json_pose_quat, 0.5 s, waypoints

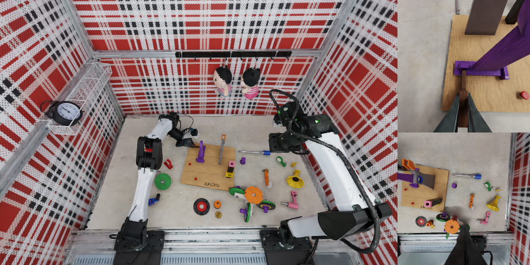R 280 -256 292, 35 -1 -94, 0 -100 0, 0. L 479 92 40, -13 -70 -70, -98 18 0, 14. Camera -126 56 880, 64 0 -77, -1 -100 0
{"right": {"position": [0.280, -0.256, 0.292], "rotation": [0.002, 0.984, -0.002, 0.177], "gripper": 0.000}, "left": {"position": [0.479, 0.092, 0.040], "rotation": [0.297, 0.592, -0.707, 0.248], "gripper": 0.014}}

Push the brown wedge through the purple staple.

{"right": {"rotation": [0.003, 0.984, -0.002, 0.177], "gripper": 0.001}, "left": {"position": [0.473, 0.084, 0.042], "rotation": [0.299, 0.593, -0.705, 0.249], "gripper": 0.000}}
